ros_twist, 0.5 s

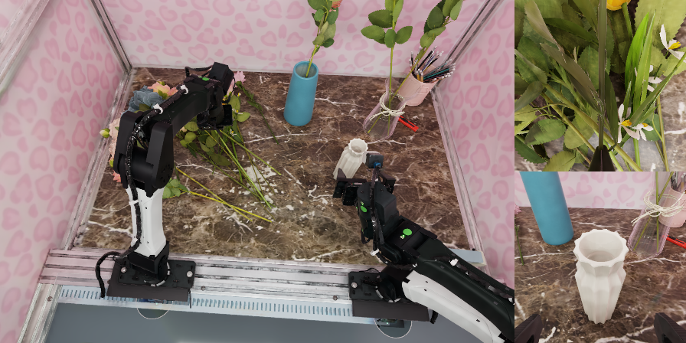R 254 -209 157, 92 2 -39, 3 -100 2, 92. L 435 189 76, 26 4 -97, 14 -99 -1, 0. Camera -122 28 871, 46 3 -89, 6 -100 0

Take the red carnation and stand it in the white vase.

right_twist: {linear: {x: 0.000, y: 0.000, z: 0.000}, angular: {x: 0.00, y: 0.00, z: 0.00}}
right_gripper: {position: 0.091}
left_twist: {linear: {x: 0.005, y: -0.002, z: 0.180}, angular: {x: 0.00, y: -0.36, z: -0.46}}
left_gripper: {position: 0.000}
